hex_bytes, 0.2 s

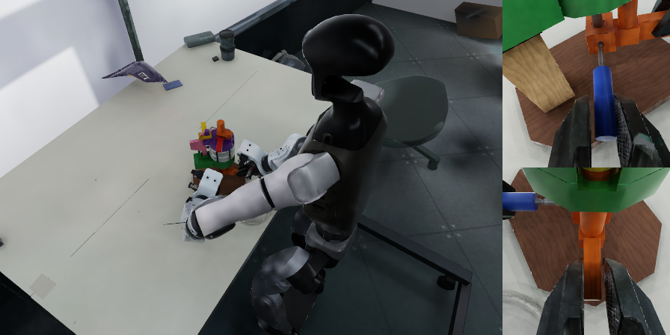R -35 772 620, -73 64 25, 33 0 95, 10. L -103 772 575, 19 46 87, 93 22 -31, 12. Camera 825, 0 77 64, 100 0 0

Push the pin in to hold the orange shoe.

800800800800800800FFF8118078357EB7FB805FFF
